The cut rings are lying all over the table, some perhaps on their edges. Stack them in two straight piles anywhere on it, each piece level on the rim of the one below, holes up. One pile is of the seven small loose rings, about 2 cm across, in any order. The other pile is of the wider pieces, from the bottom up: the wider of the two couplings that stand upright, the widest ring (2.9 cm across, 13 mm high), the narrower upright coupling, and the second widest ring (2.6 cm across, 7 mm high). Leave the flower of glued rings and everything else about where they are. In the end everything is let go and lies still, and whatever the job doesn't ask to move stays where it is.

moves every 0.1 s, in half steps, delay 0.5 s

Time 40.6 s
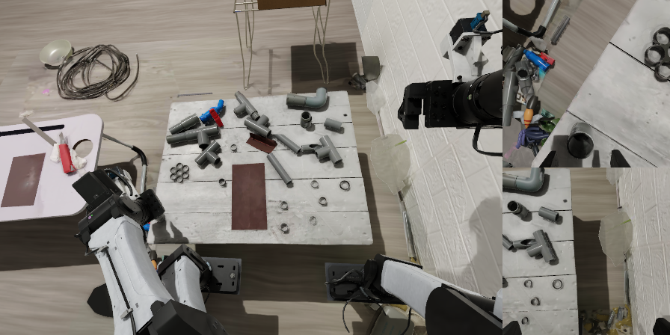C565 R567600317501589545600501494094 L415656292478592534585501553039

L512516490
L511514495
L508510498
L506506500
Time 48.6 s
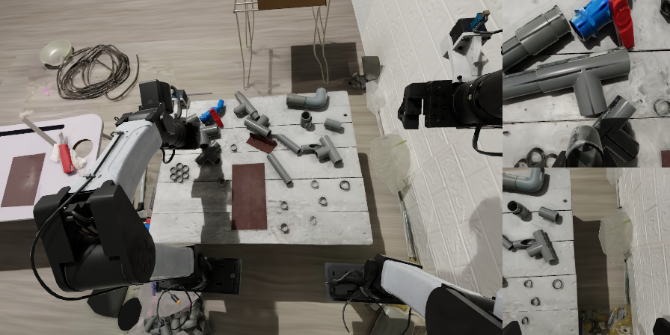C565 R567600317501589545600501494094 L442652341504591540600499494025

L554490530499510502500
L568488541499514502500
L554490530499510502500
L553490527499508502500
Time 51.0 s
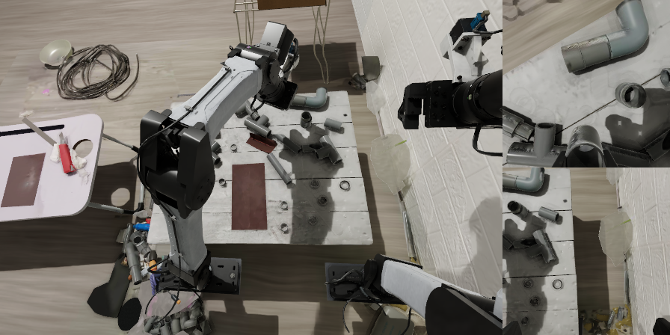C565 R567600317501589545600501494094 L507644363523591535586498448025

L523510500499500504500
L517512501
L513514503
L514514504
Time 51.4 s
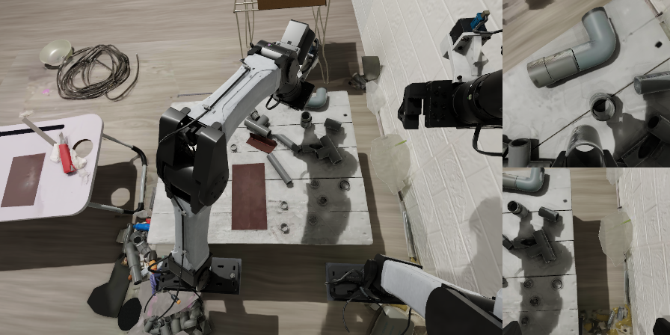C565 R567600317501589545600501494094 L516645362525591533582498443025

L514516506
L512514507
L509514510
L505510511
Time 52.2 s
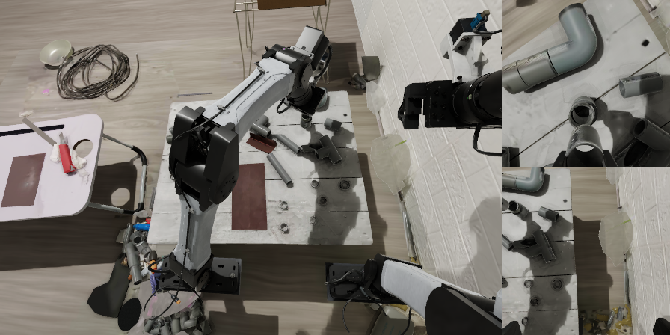C565 R567600317501589545600501494094 L522648360524592530581498442025

L502510508
L502510508
L503510510
L503510510
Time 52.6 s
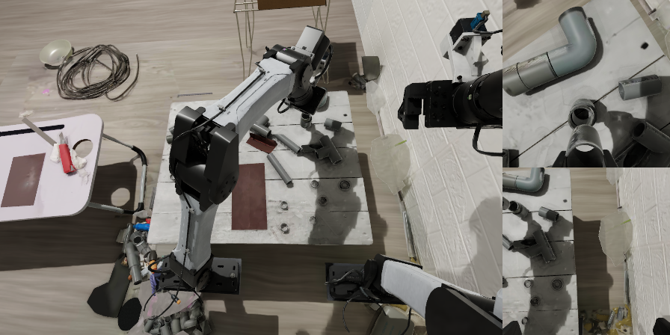C565 R567600317501589545600501494094 L522648360525592531581498442025

L502510508
L502510508
L503508510
L502510508
L503512510
L503512512
L503514512
L503516512
L504516513
L504516513
L502518514
L501518512
L501520512
L501520510
L500522508
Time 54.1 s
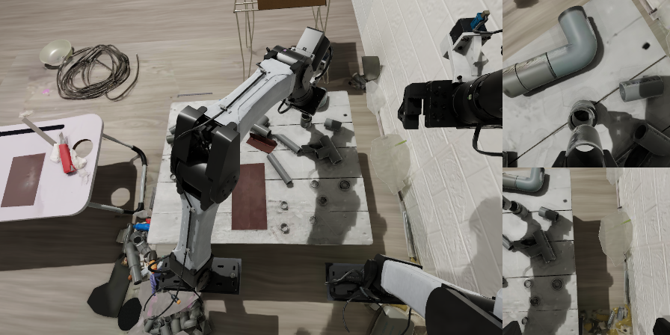C565 R567600317501589545600501494094 L522649360525592531581498442025

L498524509
L498528507
L498528507
L497528505
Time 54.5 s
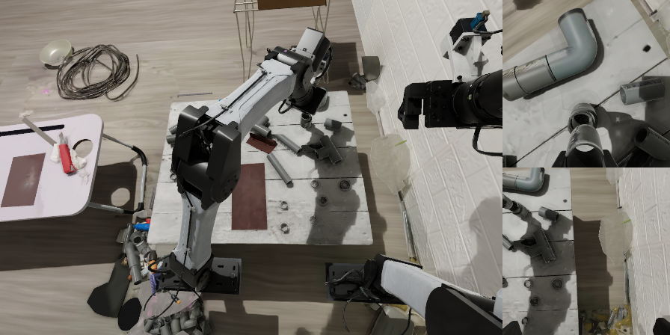C565 R567600317501589545600501494094 L523649361525592531581498442025

L497528505
L497526505
L497526505
L498524507
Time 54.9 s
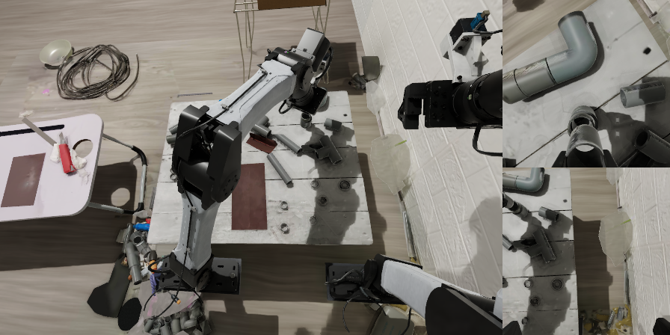C565 R567600317501589545600501494094 L523650362525591532581498442025

L498524507
L497524505
L497524505
L497524505
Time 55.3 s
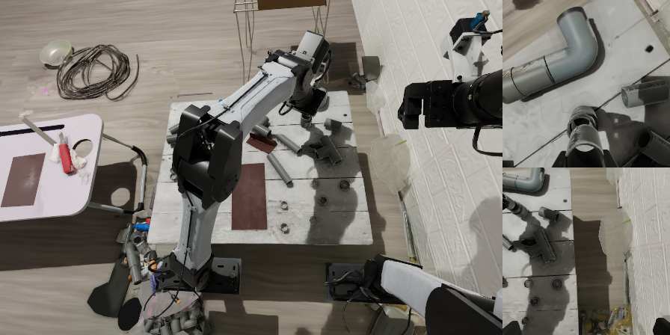C565 R567600317501589545600501494094 L523651361525591532581498442025

L497522505
L497520505
L497520505
L497520505
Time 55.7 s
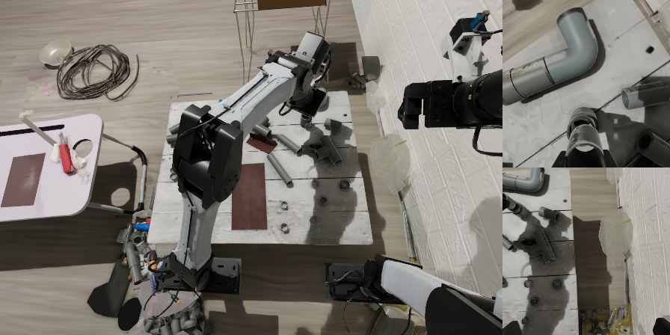C565 R567600317501589545600501494094 L523652362525591532581498442025

L497520505
L497520505
L497520505
L497520503
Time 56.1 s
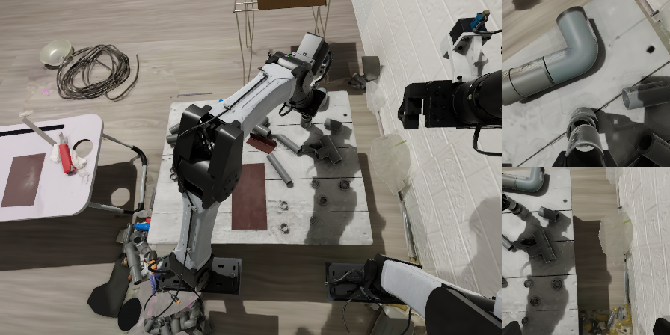C565 R567600317501589545600501494094 L523652362525591532581498442025

L497516503
L499510502
L501504502
hold
L500504500
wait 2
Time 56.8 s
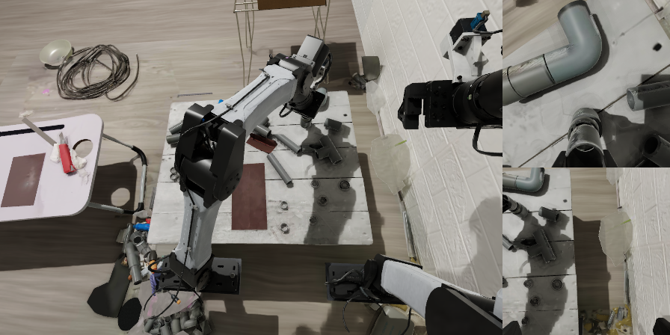C565 R567600317501589545600501494094 L523654362524592532582499443025

hold
L500504500
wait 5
L500500500500500500514
L500500500500500500514
L500500500500500500509
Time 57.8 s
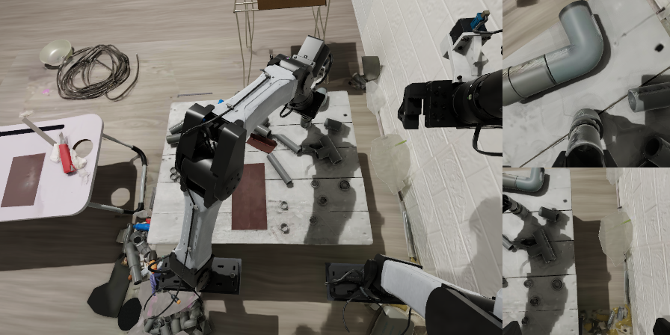C565 R567600317501589545600501494094 L523655362523592532582499443025

hold
hold
hold
hold
hold
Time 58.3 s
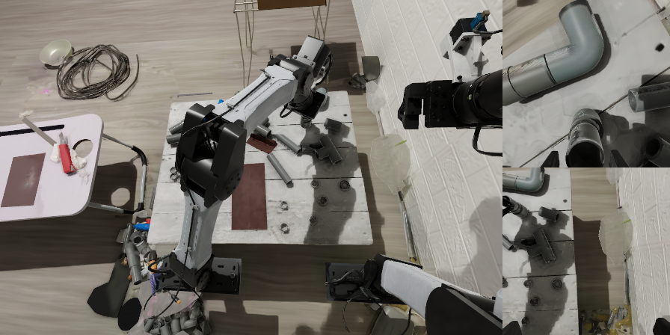C565 R567600317501589545600501494094 L523655362523592532582499443038

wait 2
L500484500
L500466500
L514448477502506499500
L529430456503514497500
L538448429503518497500
L541454416505520495500
L536462415507520494500
L538468427510518491500
L537476433511518488500
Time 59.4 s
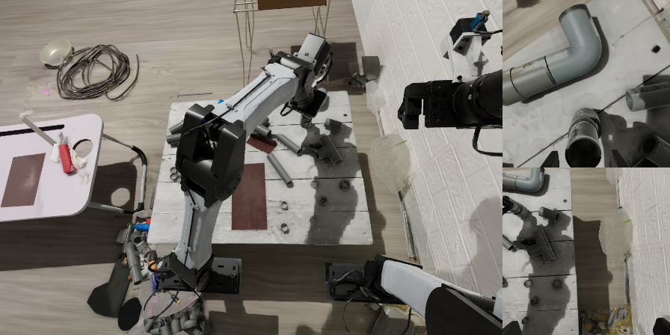C565 R567600317501589545600501494094 L524653361523592532582499442038

L537480431513518488500
L528468459513512486500
L530466460513512486500
L531468456512512484500
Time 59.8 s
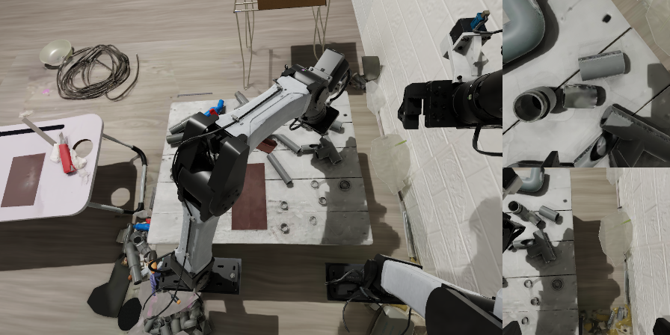C565 R567600317501589545600501494094 L530654347524593527575500434038

L529476440511516487500
L530480429511518487500
L532480429512518484500
L527476447512514484500
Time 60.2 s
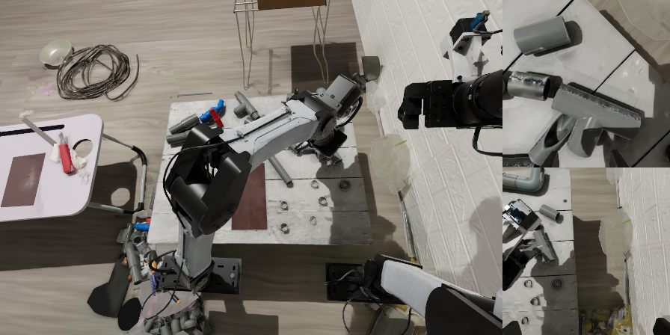C565 R567600317501589545600501494094 L534657335527593525569500427038

L525476456510512485500
L523476464510510485500
L518478468510510485500
L515480471509508487500
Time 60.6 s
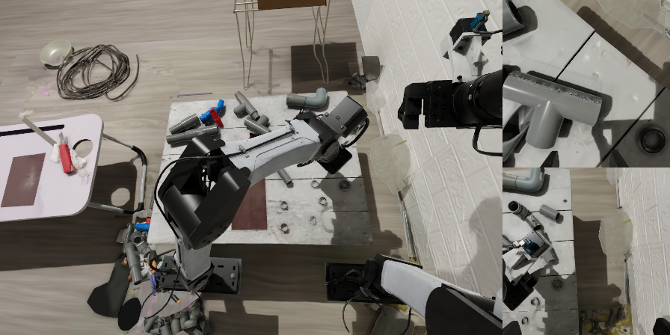C565 R567600317501589545600501494094 L537661323531592524562499421038

L515478479509508487500
L517478485509506487500
L514476490509506487500
L513474494507504488500
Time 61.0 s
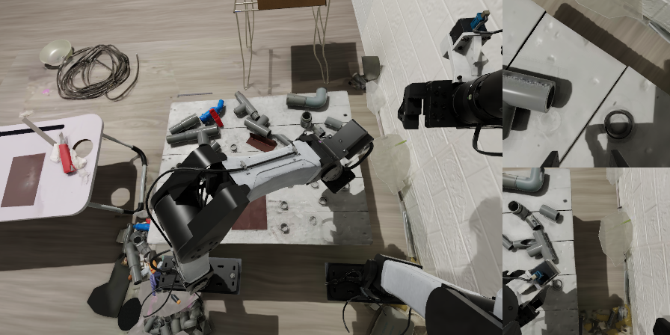C565 R567600317501589545600501494094 L539664314535591522556499417038

L512474499507504488500
L512474499507504488500
L510476497507504490500
L510476497506504490500
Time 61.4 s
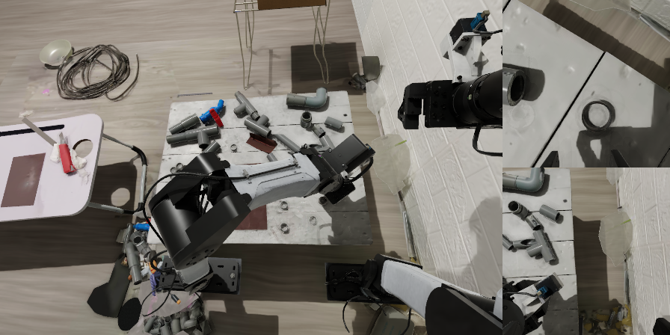C565 R567600317501589545600501494094 L540667308536591522552499415038

L511476501506502490500
L511474503506502490500
L509472504506502490500
L509472502504502493500
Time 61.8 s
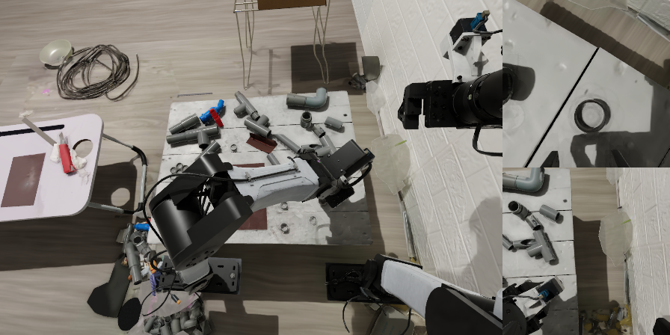C565 R567600317501589545600501494094 L540669307538590522551499414038

L507472502504502493500
L507472502504502493500
L507472502504502493500
L507472502504502493500
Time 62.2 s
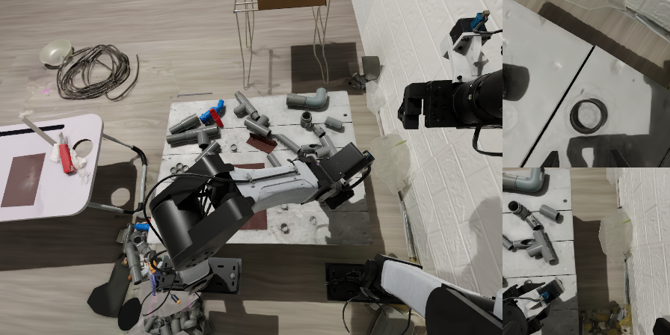C565 R567600317501589545600501494094 L540670307539590522551499414038

L507472502504502493500
L507472502504502493500
L507474502504502493500
L505480503503502495500
L504490501
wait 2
L507504504
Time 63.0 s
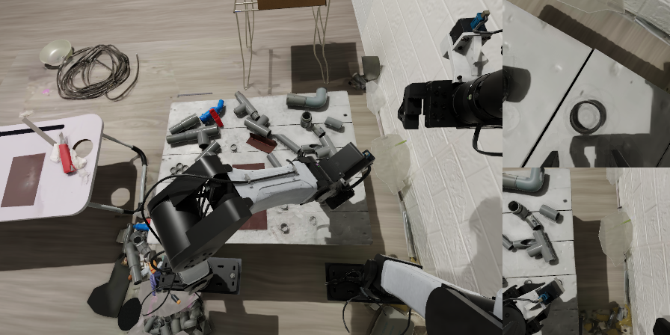C565 R567600317501589545600501494094 L541668307540589523550499414038

L515510508
L520516511
L525520514
L522520512
L520520511
L520518511
L520518511
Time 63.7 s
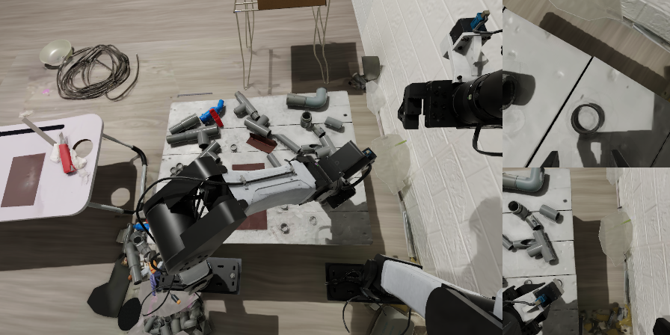C565 R567600317501589545600501494094 L541666307542588524550499414038

L520520511
L519522509
L519520509
L517518510
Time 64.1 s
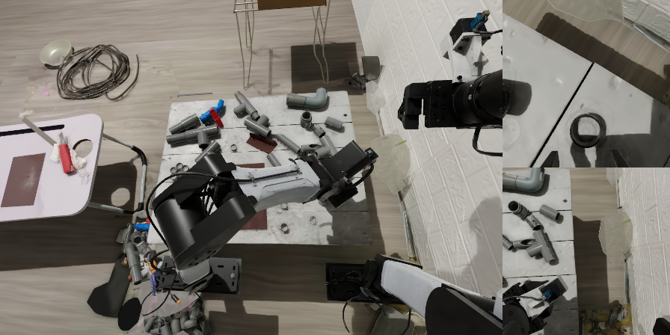C565 R567600317501589545600501494094 L543669308542588524550499414038

L515512508
L514510506
L512510505
L512510505
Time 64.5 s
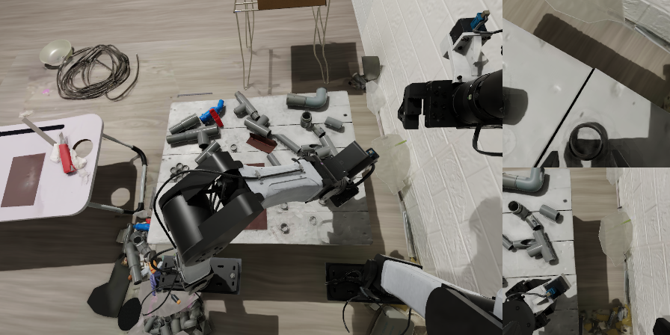C565 R567600317501589545600501494094 L544671309542588524550499414038

L510510506
L510510506
L510510506
L510510506
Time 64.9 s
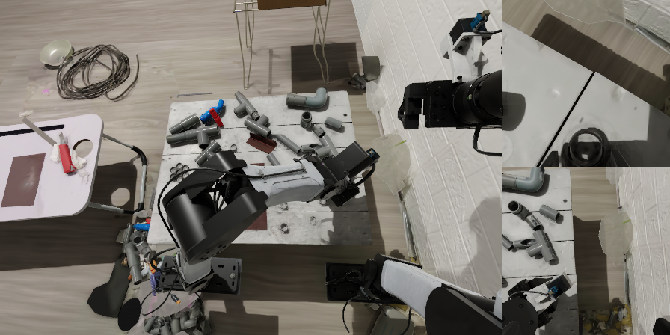C565 R567600317501589545600501494094 L545671309542588524550499414038

L510510506
L510510506
L507510504
L504506501
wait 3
L502500501500500500495
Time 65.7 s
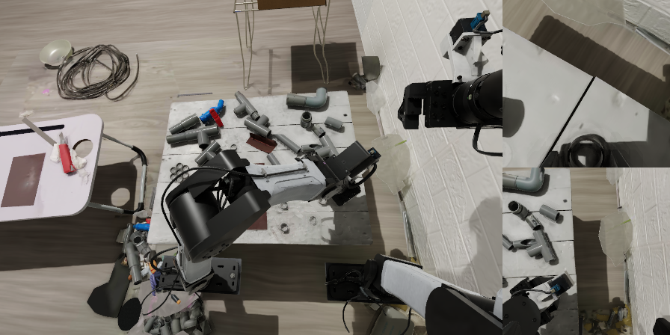C565 R567600317501589545600501494094 L546672310542588524550499414038

L502500499500500500495
L500502500500500500494
L499502498500500500494
L499502498500500500494
L498502499500500500494
L498504499500500500494
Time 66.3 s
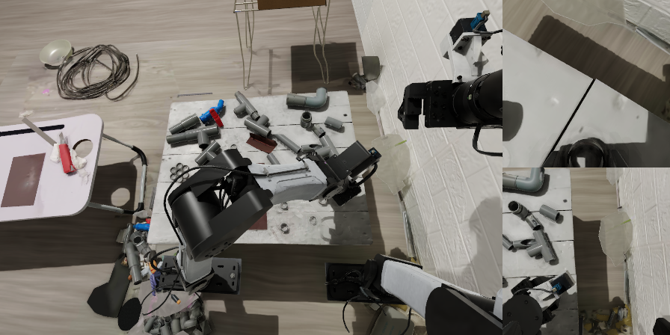C565 R567600317501589545600501494094 L546672310542588524550499414035

L498504499500500500494
L498504499500500500494
L495504497499500502495
L495504497499500502495
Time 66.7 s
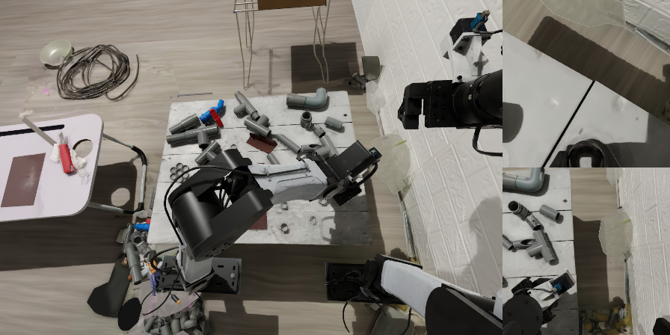C565 R567600317501589545600501494094 L547672310542588524550499414027

L495486497499498502507
L494468500
L486440531499488502500
L478414560498480501500
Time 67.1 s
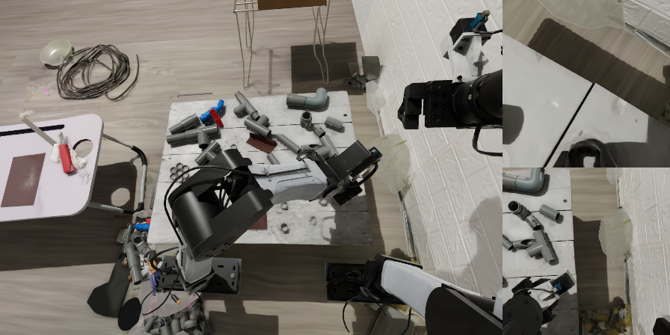C565 R567600317501589545600501494094 L547672310543587524550499414024

L468412578500476500500
L456424585498474501500
L448442575497474505500
L455460548495480505500
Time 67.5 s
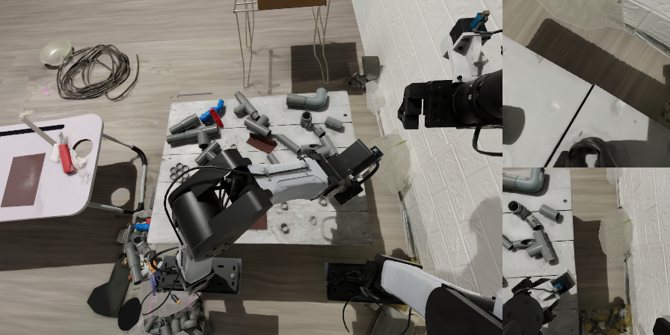C565 R567600317501589545600501494094 L547671311542587524550499414024

L455466548495482505500
L451472553495480505500
L446468567495478505500
L455478554495482505500
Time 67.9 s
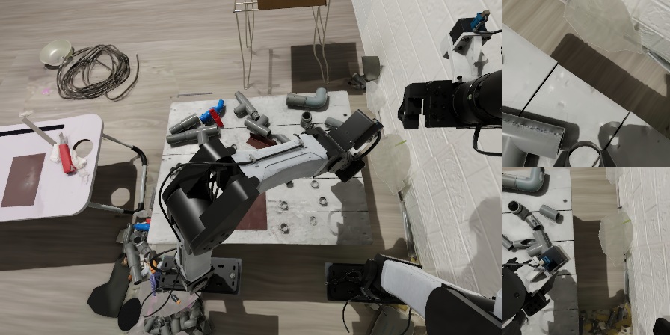C565 R567600317501589545600501494094 L546659324541586529558499419024

L454486550493482506500
L449492548492482508500
L447488555491480507500
L439484563493478506500
